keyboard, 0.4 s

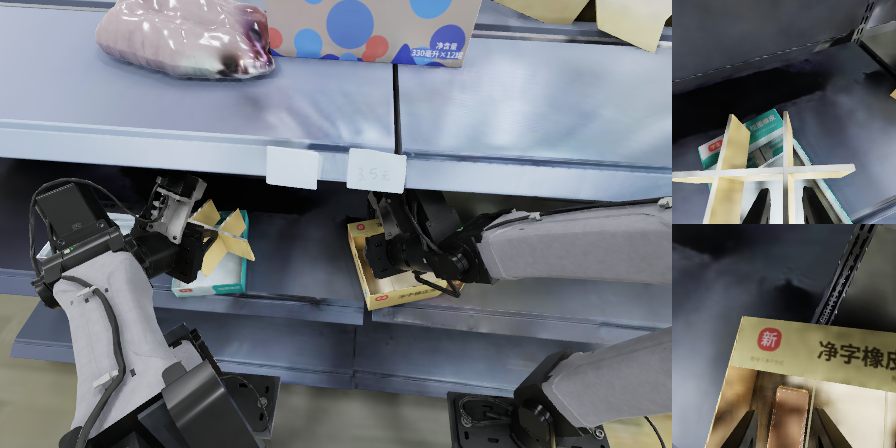R 87 528 374, -31 78 55, 92 10 38, 39. L -197 459 355, 33 55 77, 91 4 -42, 24. Camera 574, 2 77 64, 100 -2 0

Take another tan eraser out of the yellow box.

L> x1
